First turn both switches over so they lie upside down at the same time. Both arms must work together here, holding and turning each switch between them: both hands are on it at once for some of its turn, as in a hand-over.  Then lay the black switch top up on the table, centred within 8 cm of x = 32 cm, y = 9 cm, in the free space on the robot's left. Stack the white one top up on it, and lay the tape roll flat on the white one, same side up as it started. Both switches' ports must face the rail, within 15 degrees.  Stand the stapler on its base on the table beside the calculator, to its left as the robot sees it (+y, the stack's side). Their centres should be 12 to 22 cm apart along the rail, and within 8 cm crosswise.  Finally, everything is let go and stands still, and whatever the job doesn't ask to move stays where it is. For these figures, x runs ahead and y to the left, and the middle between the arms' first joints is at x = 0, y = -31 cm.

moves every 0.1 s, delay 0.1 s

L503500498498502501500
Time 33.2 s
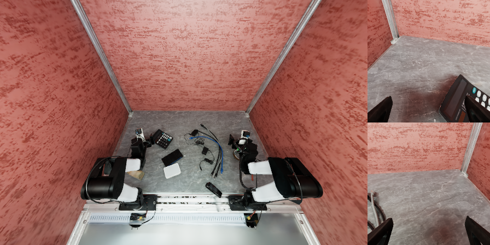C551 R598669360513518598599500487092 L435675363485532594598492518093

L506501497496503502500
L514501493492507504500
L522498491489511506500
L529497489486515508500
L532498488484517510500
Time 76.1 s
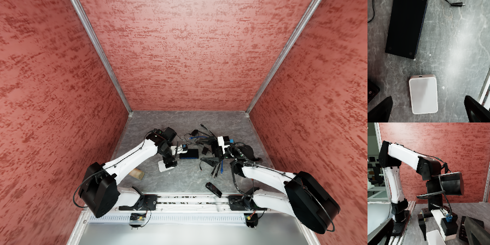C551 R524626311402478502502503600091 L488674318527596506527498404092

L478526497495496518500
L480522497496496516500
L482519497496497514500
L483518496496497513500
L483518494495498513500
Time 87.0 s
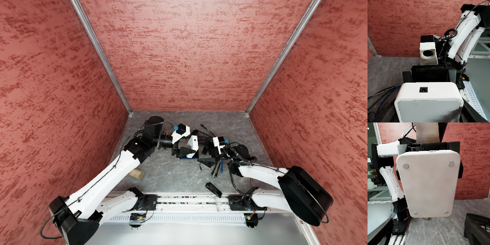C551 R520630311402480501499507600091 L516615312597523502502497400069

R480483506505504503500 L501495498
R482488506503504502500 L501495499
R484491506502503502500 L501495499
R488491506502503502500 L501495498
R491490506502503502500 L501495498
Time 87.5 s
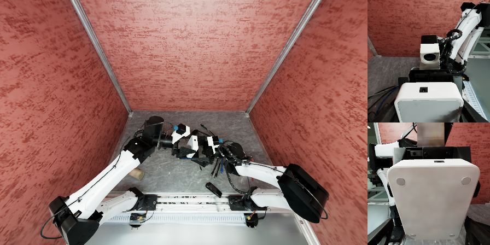C551 R512627310402479500499504600091 L516615312597523502502497400069

R495490505503503502463 L501495499
R496490504503502502463 L501495499
R497490504503502502479 L501496499
R497490503503502502486 L501496499
R497490503503502502486 L501495499
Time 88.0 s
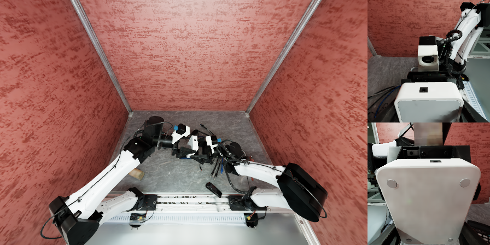C551 R511627311402480501500504600069 L516615312597522501502496400069

R497490503503502502486 L501496499
R498491503503502498490 L500495499501501495490
R499491503503501494490 L500495499501501491490
R501493503502501487490 L499494499501501483490
R503493503502502482490 L499493500501501478490
R504492503502501478490 L500492501501501474490
R506490503502502477490 L500490501501502473490
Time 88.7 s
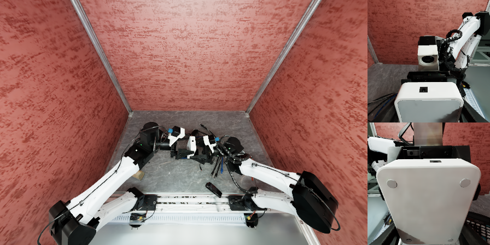C551 R512628311400495499499504600069 L514616311600507503503496400069

R505490503503502480490 L501490501501502476490
R505490503503502484490 L501489500502502479490
R503490502503502491490 L502489498503502486525
R501490501503501496490 L502491498502501492525
R499490500503500500490 L503492498502501495518
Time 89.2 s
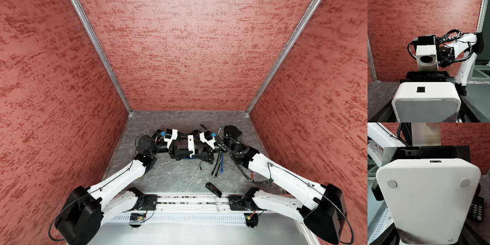C551 R514628312402519501502505600069 L513615312598483501500496400083

R499491498503499501490 L502495502
R499489498504499502490 L502499504
R499488499504499502490 L502501504
R506486499504499502490 L493503504
R514484499503499502490 L483506505
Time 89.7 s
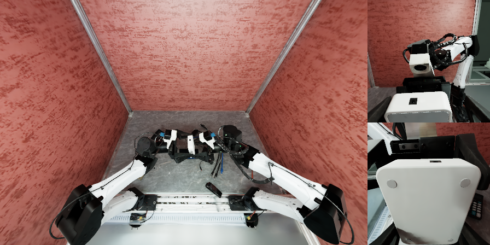C551 R514629312402522502503505600069 L514613310598480499499499400092

R515491498503499498490 L471507509498495500500
R514496497504499495490 L462504513499493500500
R509499494504497493490 L463500512500493499500
R506507494504497490490 L465499517500490499500
R504512495504498487490 L467500523498488499500
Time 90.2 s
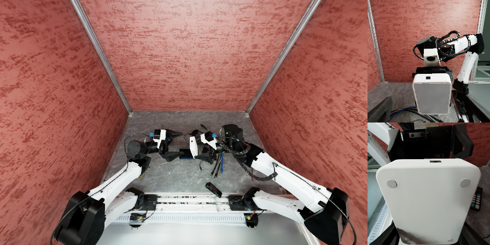C551 R518631311405530501503505600069 L501615314598480506506499400092

R502518496503499485490 L466500528498485499500
R501525496502499482490 L465500530498483499500
R501528496502498480490 L464501531497483499500
R501523497502498483490 L470501527497485498500
R501525497502499482490 L473501525497487498500
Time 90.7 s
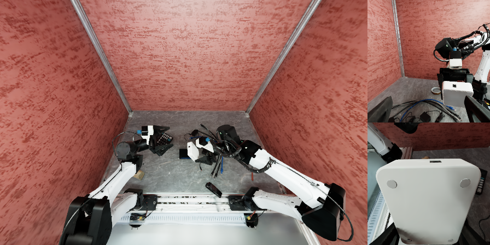C551 R519640310414551501503504600069 L487615324595480525525500403092

R502529496502499480490 L474502525497487498500
R501533496502499477490 L478503524496488498500
R501535498502499475490 L483503521496491498500
R502535499502500475490 L490502516496494498500
R503535499502500475490 L492502514496495498500
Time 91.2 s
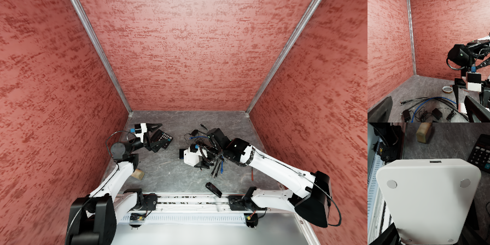C551 R519654308433574499502504600069 L480615329591480535536500407092

R504535499502500475490 L494500511497496498500
R504534499502500474490 L495500511497496498500
R503534499502501474490 L495500511497496498500
R503534499502501474490 L495500511497496498500
R505535499501502474490 L495500511497496498500
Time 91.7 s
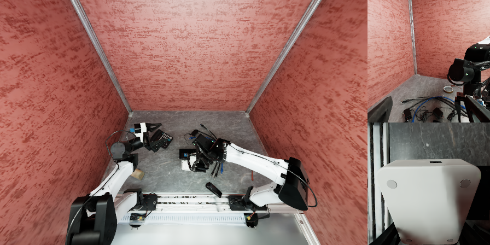C551 R519670306462593498500502600069 L480616330591480536537500407092

R506535499501503474490 L495500511497496498500
R506535499501503477490 L495500511497496498500
R506535498501503479490 L496500510497496498500
R506533498500503484490 L496499509498497498500
R505528499500503489490 L497497506499497498500
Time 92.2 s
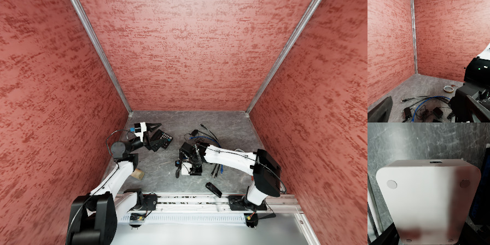C551 R519686306492600500499500600069 L479616331590480538538498408092

R504523499500503493490 L498497505
R501513500500502497490 L498496503
R501514498 L499496503
R503515496 L499496503
R504517495498502498490 L499496503
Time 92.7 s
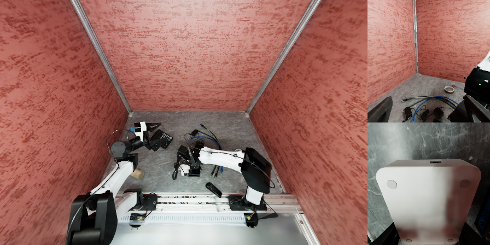C551 R519692306498600501500499600069 L479617332590480539539497408092

R505518494498502497490 L499496502
R505516495498501497490 L499496502
R504513495498501498490 L499496502
R505513495498501498490 L499496502
R505514495498501498490 L499496502
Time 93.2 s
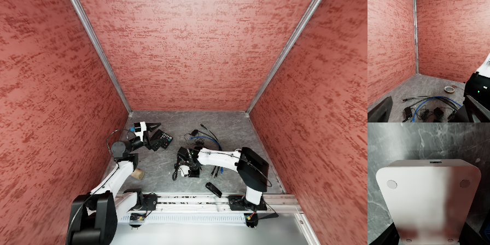C551 R519696306498600501501499600069 L479617332590480539539496408092

R505513494498501498490 L499496502
R505510494498501497490 L499497501
R505507494498501497490 L500497500
R505506494498501497490 L500497500
R505506494497501498490 L500497500
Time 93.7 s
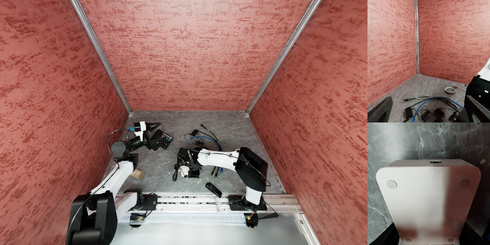C551 R519698306498600501501499600069 L478616333589479540540496409092

R505506494497501498490 L500497500
R505506495497501498490 L500497500
R505506495498501497490 L500497500
R505506495498501497490 L500497500
R505506495498501497490 L500497500
R505506495498501498490
R505506495497501498490
R505506495497501498490
R505506495498501498490
R505506495498501497490
R506506495498501497490
R505506495498501498490
R505506495497501498490
R505506495497501498490
R505506495498501498490
R505506495498501497490
R506506495498501497490
R505506495498501498490
R505506495497501498490
R505506494497501498490
R505506495497501498490
R505509495498501498490
R505513496498501498490
R506513495498501497490
R508512494497501497490
R506503494497501497525
R505495495498501498525
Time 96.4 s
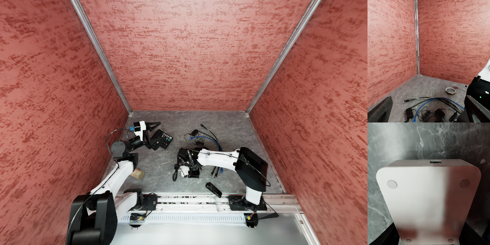C551 R519698306498600501501499600071 L478616333589479540540497409092

R505490495498501498518
R504486496
R503478496
R503472496498501499500
R502466497
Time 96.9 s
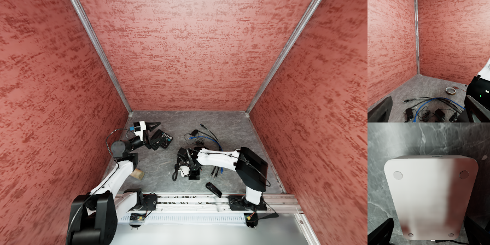C551 R519696306500600500501500600090 L478616333589479540540497409092

R502463497
R503461508
R505461518499501500500
R506469530
R510482538
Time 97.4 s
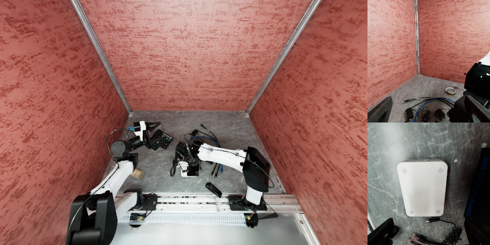C551 R517684310498600502502498600090 L478616333589479540540497409092

R511493536497499497500
R510503534496498495500
R508505530496497496500
R507503527497497497500
R507502523497497498500
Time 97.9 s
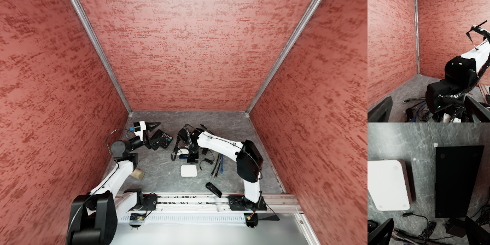C551 R517682326498600502504498600090 L478616333589479540540497409092

R507501513497498498500
R506503510497498498500
R506505507497498498500
R505507508497499498500
R506507508497500498500
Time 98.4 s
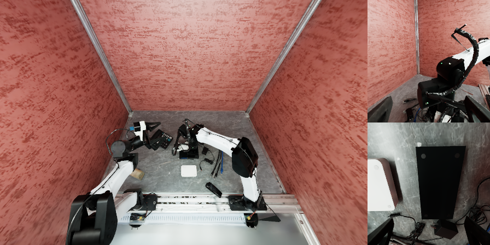C551 R518683333498600502502498600090 L478616333589479540540497409092

R505506508
R505505508
R505505508
R505504507
R505503505
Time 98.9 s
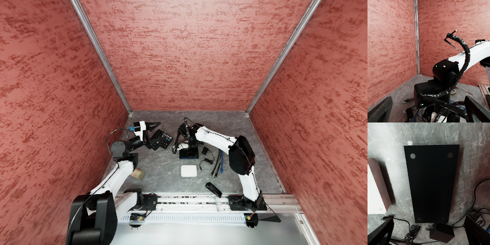C551 R518685335499600501502499600090 L478616333589479540540497409092

R505502503
R505501501
R504501501
R504501501
R504501501
R505501500
R505501500
R505501500
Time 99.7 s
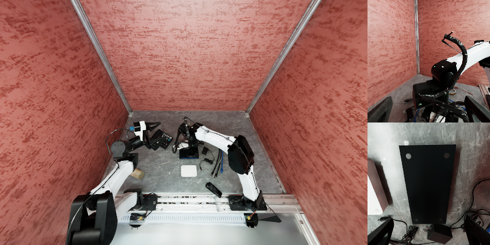C551 R518685337499600501502499600090 L478616333589479540540497409092

R504501499
R504501499
R504501499
R504501499
R504501499
R504501499
R504501499
R503500499
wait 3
